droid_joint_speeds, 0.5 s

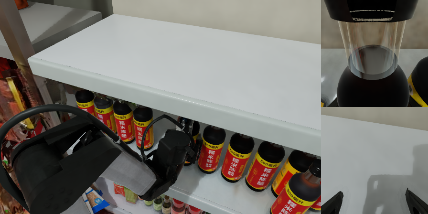R joints -19 67 103 -69 -15 -11, 274 -275 419, 85 -1 -52, 0 -100 2, 92. L joints -40 89 25 49 -25 -6, 351 29 131, 95 -24 -22, -24 -97 -1, 64. Camera -132 39 638, 76 12 -64, 16 -99 0

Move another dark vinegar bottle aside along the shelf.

[0.00, 0.00, 0.00, 0.00, 0.00, 0.00, 0.00, -0.01, -0.12, 0.06, -0.02, -0.04, 0.00, 0.75]
